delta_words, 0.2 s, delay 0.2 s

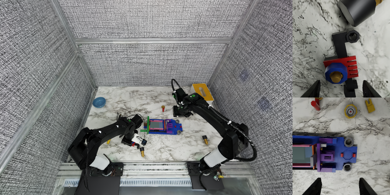R 216 716 441, 0 96 26, 100 0 0, 53. L -114 846 311, -2 100 0, -40 -1 -92, 58. Camera 897, -1 77 64, 100 1 0

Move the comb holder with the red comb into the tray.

R right 0 tipaway 0 open 1 L right 3 up 35 away 3 tipaway 5 ccw 35 tipright 3 open 4
